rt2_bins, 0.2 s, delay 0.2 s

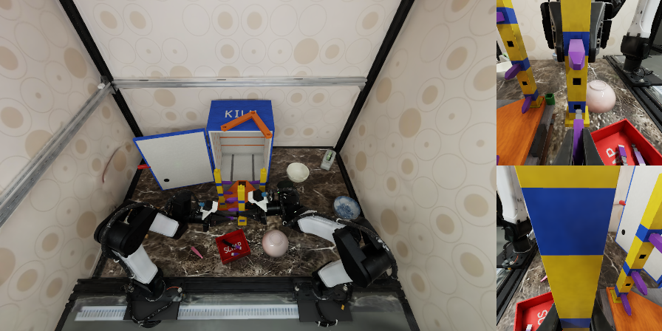R 232 -15 192, 1 99 -17, 100 -1 1, 22. L 233 47 127, -2 -99 -11, -100 3 -2, 9. Camera -145 -36 907, 64 0 -77, -1 -100 0

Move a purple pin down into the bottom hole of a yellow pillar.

0 128 128 128 128 128 128 255 128 128 128 128 128 128 255
